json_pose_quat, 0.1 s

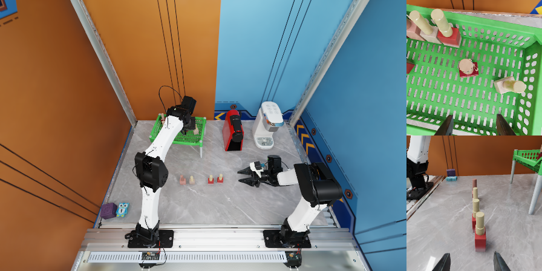R 264 -121 97, 1 100 -8, 100 -1 -3, 42. L 500 163 219, 54 5 -84, 7 -100 -1, 42. Camera -124 66 892, 64 0 -77, 0 -100 -1
{"right": {"position": [0.264, -0.121, 0.097], "rotation": [0.484, -0.529, -0.511, -0.474], "gripper": 0.042}, "left": {"position": [0.500, 0.163, 0.219], "rotation": [0.014, -0.960, -0.032, -0.279], "gripper": 0.042}}

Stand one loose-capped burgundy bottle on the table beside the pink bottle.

{"right": {"position": [0.265, -0.121, 0.097], "rotation": [0.483, -0.529, -0.512, -0.474]}, "left": {"position": [0.504, 0.165, 0.221], "rotation": [0.015, -0.958, -0.033, -0.283], "gripper": 0.041}}
